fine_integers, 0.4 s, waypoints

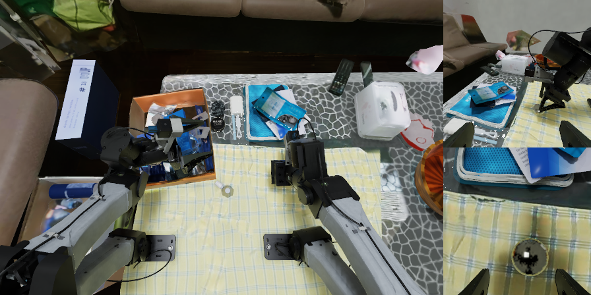R 228 -201 62, 47 2 -88, 5 -100 1, 65. L 257 36 218, 26 -97 -1, -97 -26 1, 84. Camera 51 -5 698, 36 -1 -93, -1 -100 0
22759,-20092,6160,-30431,-803,-7546,6504,25706,3594,21765,14102,-10650,13885,8372

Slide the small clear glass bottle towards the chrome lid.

17754,-10480,8302,-27111,-7893,-8958,6462,25712,3593,21747,14092,-10650,13883,8482
